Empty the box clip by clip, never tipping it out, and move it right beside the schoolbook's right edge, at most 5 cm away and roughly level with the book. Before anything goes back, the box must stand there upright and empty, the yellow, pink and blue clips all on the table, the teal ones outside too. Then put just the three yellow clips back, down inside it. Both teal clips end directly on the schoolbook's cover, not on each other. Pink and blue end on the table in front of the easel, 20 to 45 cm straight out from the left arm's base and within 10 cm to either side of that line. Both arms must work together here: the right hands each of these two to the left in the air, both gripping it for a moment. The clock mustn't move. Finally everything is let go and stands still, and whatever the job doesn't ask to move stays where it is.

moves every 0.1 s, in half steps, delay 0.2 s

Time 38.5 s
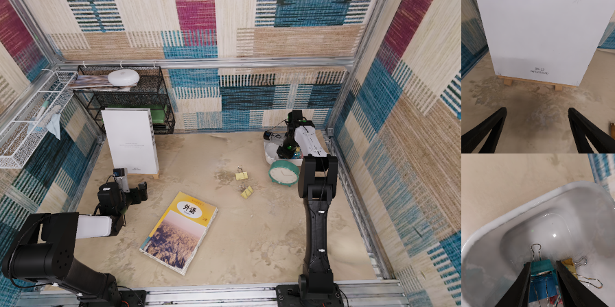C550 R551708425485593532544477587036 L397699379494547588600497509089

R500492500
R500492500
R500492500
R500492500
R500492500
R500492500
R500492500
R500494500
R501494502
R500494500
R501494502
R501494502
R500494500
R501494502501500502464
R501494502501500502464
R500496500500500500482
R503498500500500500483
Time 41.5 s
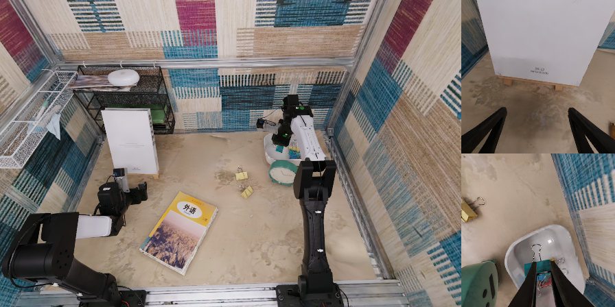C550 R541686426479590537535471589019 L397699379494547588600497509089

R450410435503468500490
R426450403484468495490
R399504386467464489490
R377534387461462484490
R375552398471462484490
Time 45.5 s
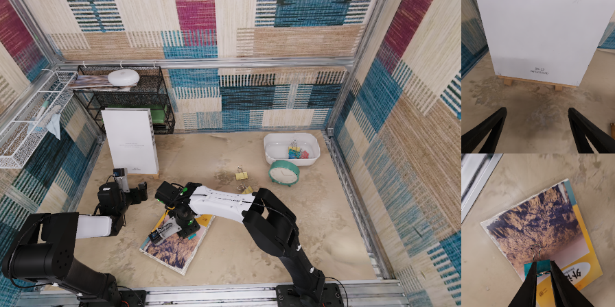C550 R449702331470595494440486579022 L397699379494547588600497509089

hold
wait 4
R509482498499502498500
R519468496496502495500
R534438510496516495500
R543406525498532497500
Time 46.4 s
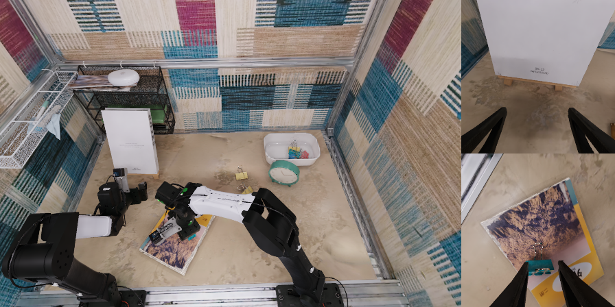C550 R449703330471596494440487579043 L397699379494547588600497509089

R569396563500552503500
R597402595499568506500
R629428611496578501500
R645456609492582496500
R647470598490580493500
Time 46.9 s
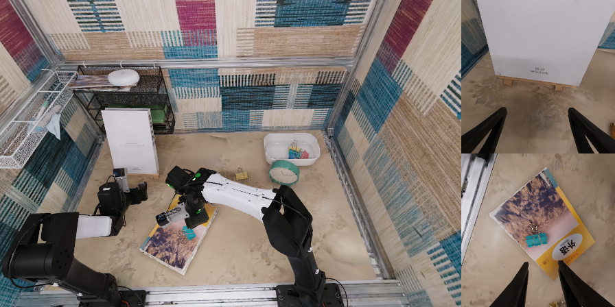C550 R460689339470595499462489592043 L397699379494547588600497509089

R643472593489578496500
R643466593490578497500
R642462592492578499500
R643460596493580500500
R638454600494580502500
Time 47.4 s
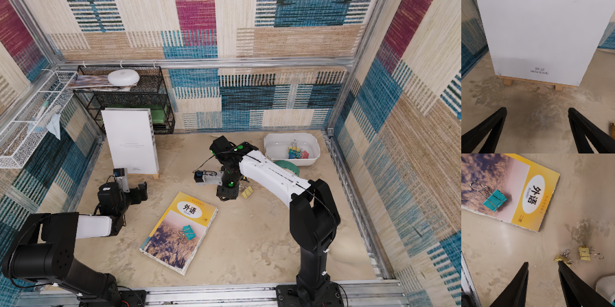C550 R492683363475597509520496598043 L397699379494547588600497509089

R635454602497580502500
R635468602494580502500
R637490598488580501500
R639504594484582502500
R640506596487582502500
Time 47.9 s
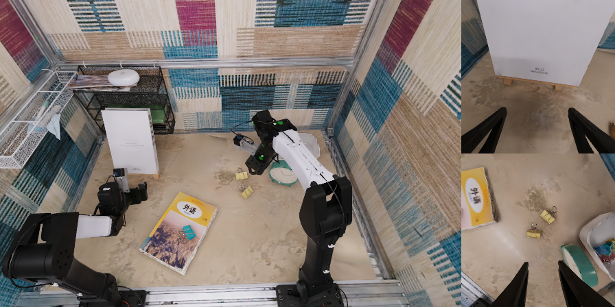C550 R518674383480596521564497577043 L397699379494547588600497509089

R640500598490582503500
R639516604495582504500
R637532608499584506500
R621568590498578507500
R604588580498570507500
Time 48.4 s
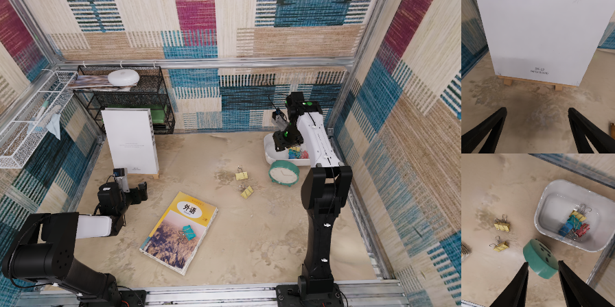C550 R546674406490596527594501533043 L397699379494547588600497509089

R576592556496558505500
R560580551501548502500
R539556536503532500500
R529544526502522499500
R523536518499512498500
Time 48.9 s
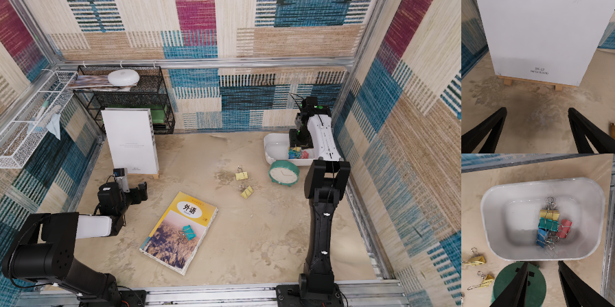C550 R563689417497596526600505495043 L397699379494547588600497509089

R518532511499508498500
R517526510
R517518510
R517514510
R518514507
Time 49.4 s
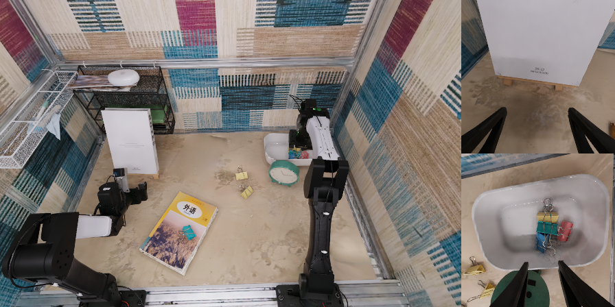C550 R563692419497596527599506489043 L397699379494547588600497509089

R515514507
R511514504
R504512502
R500506500
hold
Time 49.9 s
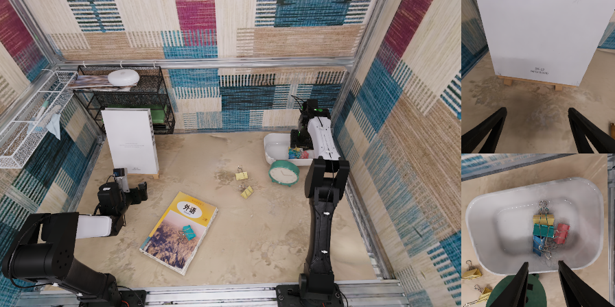C550 R566694420499596527599505487043 L397699379494547588600497509089

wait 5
R501508502500498500500
R504520505503496500500
R503534508
R503538508
R503526515504498499500
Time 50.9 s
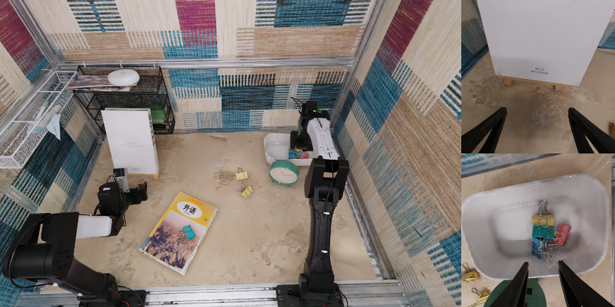C550 R566697419499597526599504487043 L397699379494547588600497509089

R503524518
R501526514
R500536507
R500534503496496501500
R498528501
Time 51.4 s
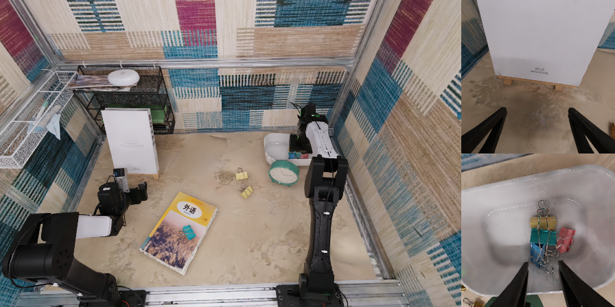C550 R566702421499596528599504487043 L397699379494547588600497509089

R498516501
R500504503
R500498503
R498496504
R500496503
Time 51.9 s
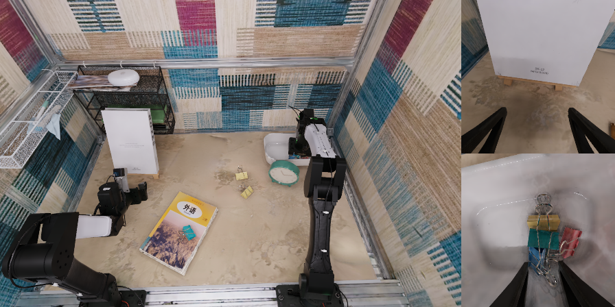C550 R566706421499597525599504487043 L397699379494547588600497509089

R500498503
R500498503
R500498503
R500498503
R500498503
R500498503
hold
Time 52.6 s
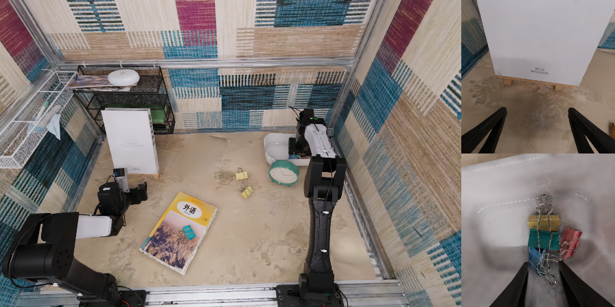C550 R566706421499597525599504489043 L397699379494547588600497509089

R500498503
hold
hold
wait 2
R500502500500500500460
R500500500500500500460
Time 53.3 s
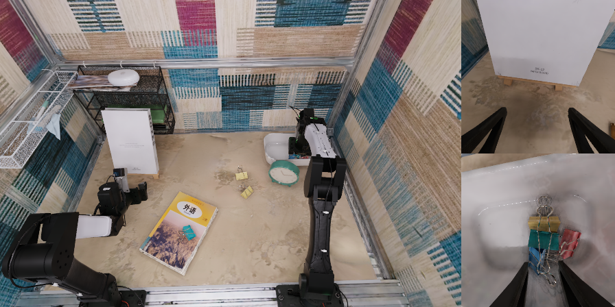C550 R566706421499597526599504489043 L397699379494547588600497509089

R500502500500500500479
R499502498498500501483
R499502498498500501483
R499502498498500501483
hold
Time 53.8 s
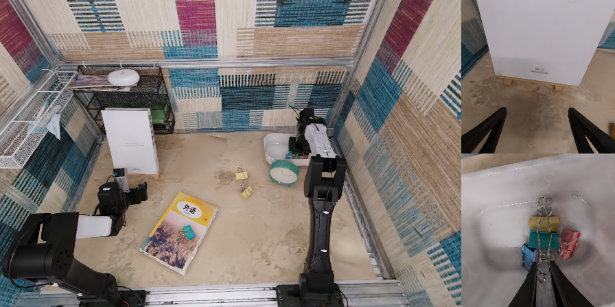C550 R566706422499597526599504489018 L397699379494547588600497509089

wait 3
R504492519516500495490
R508484541534498490490
R510478544548496484490
R511472549557494480490
R512472546557492480490
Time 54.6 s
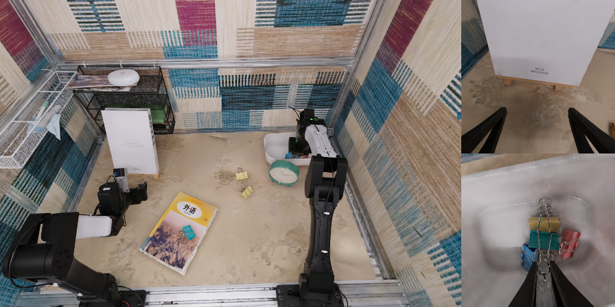C550 R566706422499595531599504490018 L397699379494547588600497509089

R514472542555490480490
R512476533547490480490
R511478524541490482490
R510484510529494486490
R509492498517496490490
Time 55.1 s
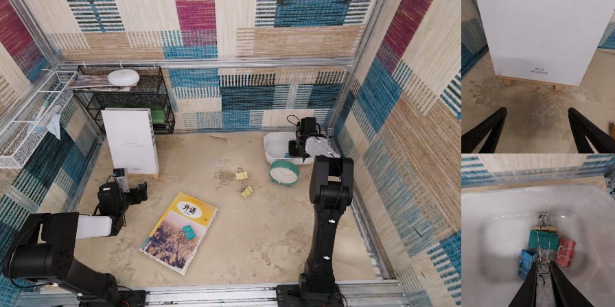C550 R567705425503584554600499496018 L397699379494547588600497509089

R506492495511498492490
R504492495505500494490
R502492493504500495490
R504492492
R504492492
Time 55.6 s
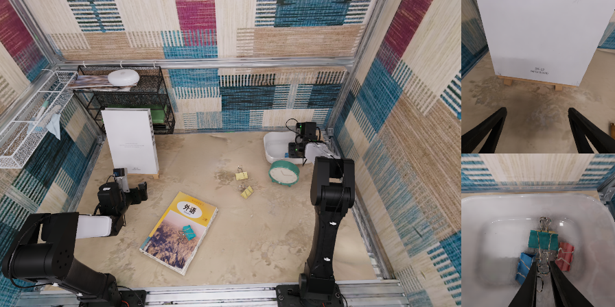C550 R567705426504579562600496499018 L397699379494547588600497509089

R501492492
R503492490
R504492492
R505494494
R504494495
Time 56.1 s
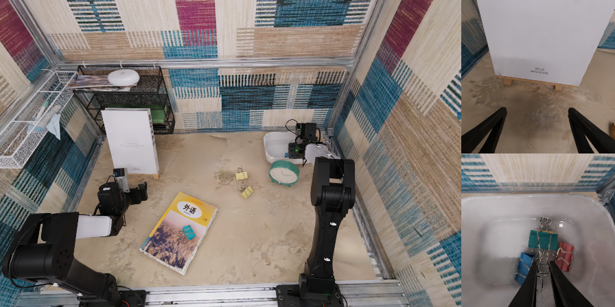C550 R567705426504578563600495499018 L397699379494547588600497509089

R502492496
R500494497
R499494498
R500494500
R498496501
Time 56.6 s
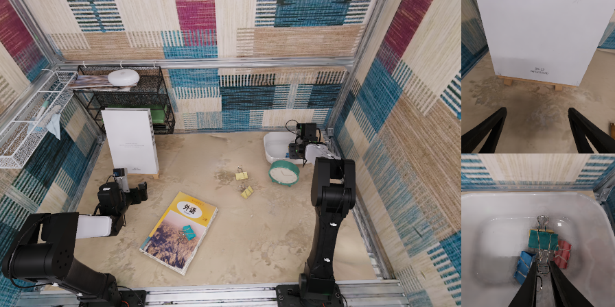C550 R568705425506578562600494498018 L397699379494547588600497509089

R497496502
R498496504
R500496503
R500496503
R498496504
R498496504
R500496503
R500496503
R500496503
R500496503
R496492505500502500490
R494490505498502501490
R488484507496500501490
R479476508491500502490
R467450509488494501490
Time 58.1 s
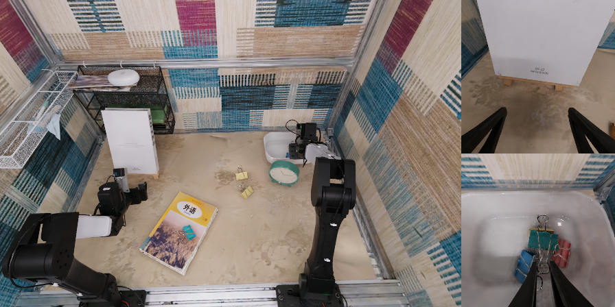C550 R568705425506579561600494498018 L397699379494547588600497509089

R459430508484488502490
R442418488481482501490
R428418466477476502490
R394444437471470501490
R365450421472466499490
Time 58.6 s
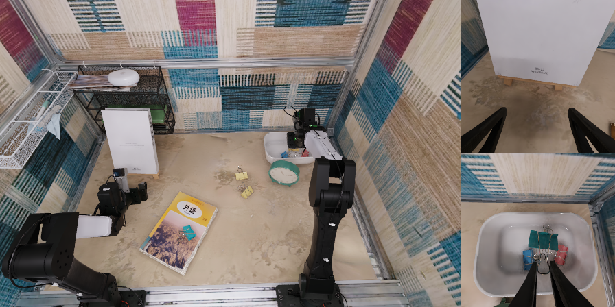C550 R562690427503581558600494503018 L397699379494547588600497509089

R346452415474466499490
R341452416478466497490
R351460416479468495490
R363472415481470494490
R371490406481472491490
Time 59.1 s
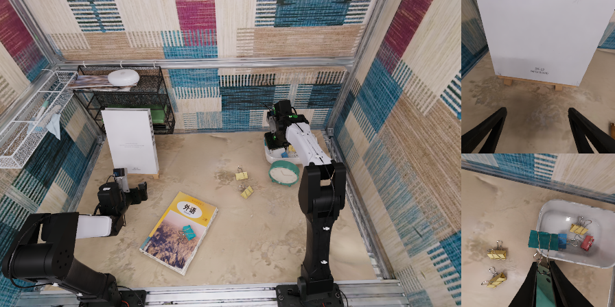C550 R534681413492589544596495527018 L397699379494547588600497509089

R375500401481472491490
R379514393482474489490
R384528387478474487490
R389540380478474484490
R392542381477476482490
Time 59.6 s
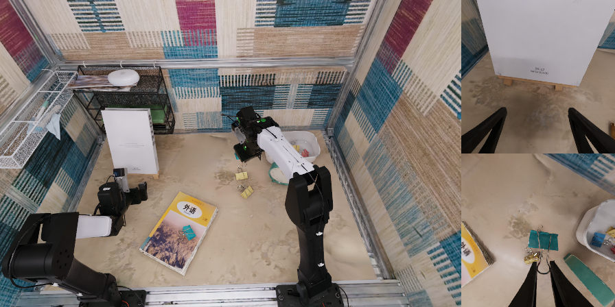C550 R505679394486594532586495551018 L397699379494547588600497509089

R394544379477476479490
R393542382479476478490
R391550389481476477490
R386560395482474476490
R398572411486480478490
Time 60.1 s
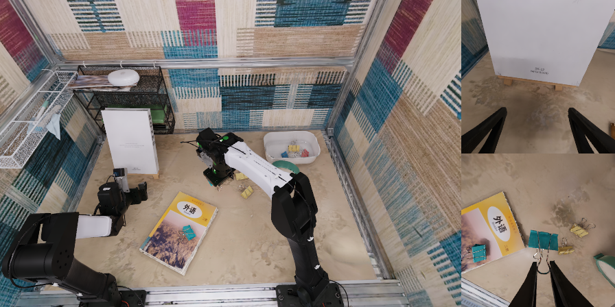C550 R477683368489598518570495571018 L397699379494547588600497509089

R410580425489484481490
R444580452492494486490
R468578477496500491490
R490566493498504491490
R502562496497504490490
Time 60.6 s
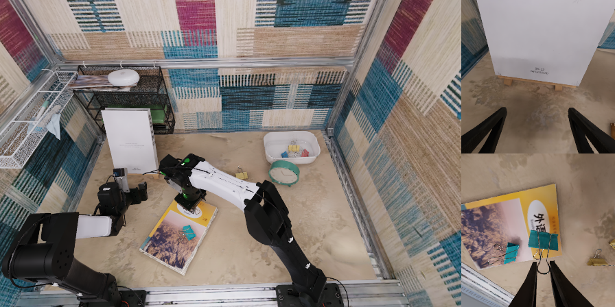C550 R459693353493599512558494581018 L397699379494547588600497509089

R502550496497504490490
R501544494496502491490
R499538496496502491490
R501540494496502491490
R501540494496502491490
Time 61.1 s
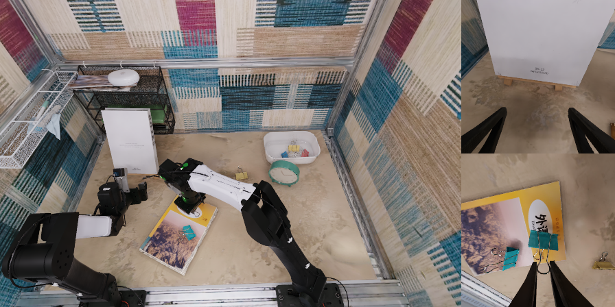C550 R459696353494599512559494580018 L397699379494547588600497509089

R501540494496502491490
R501534494496502491490
R501522494498500494490
R500504497
R500494500
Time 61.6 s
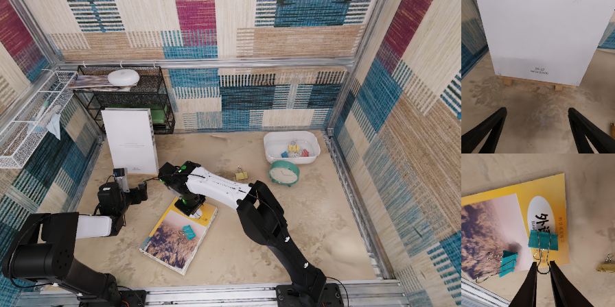C550 R459701352497599510560493580018 L397699379494547588600497509089

R500494500
R501494502
R500494500500500500529
R500494500500500500529
R500494500500500500523
R500494500
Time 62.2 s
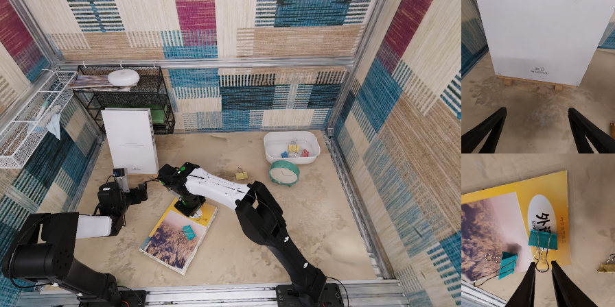C550 R459701352498599510559493580034 L397699379494547588600497509089

R500496500
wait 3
R506482498499500498500
R512466493498500497500
R519438509501506502500
R526420525506510508500
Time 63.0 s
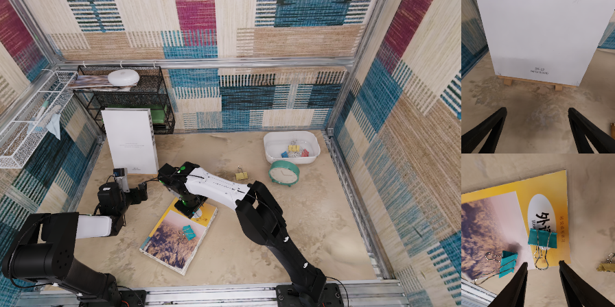C550 R459700352499599510559493580046 L397699379494547588600497509089

R560426568512520513500
R590432605519528519500
R620448630520534520500
R628468637520534517500
R622482631521530515500
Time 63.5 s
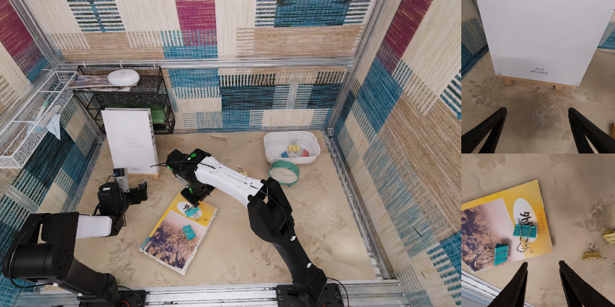C550 R468690361495599514568493573046 L397699379494547588600497509089

R615486626522528513500
R613484623524526512500
R616478623525526514500
R616474628528526511500
R620474630528528511500
